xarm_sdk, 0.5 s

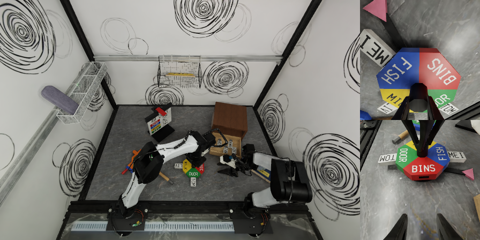R 204 -182 57, 8 85 -53, 100 -10 0, 38. L 224 -36 74, 0 -2 -100, -74 -68 1, 26. Camera -137 52 894, 64 -1 -77, 0 -100 1
right.set_servo_cartesian([204.1, -181.8, 57.0, -179.5, -58.1, 84.0])
right.set_gripper_position(347)
left.set_servo_cartesian([223.8, -35.8, 74.4, 179.2, -0.5, -47.4])
left.set_gripper_position(235)

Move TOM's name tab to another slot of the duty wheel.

right.set_servo_cartesian([204.3, -182.0, 57.1, -179.5, -58.1, 84.0])
right.set_gripper_position(340)
left.set_servo_cartesian([224.3, -34.7, 67.4, 179.6, 0.3, -5.2])
left.set_gripper_position(175)
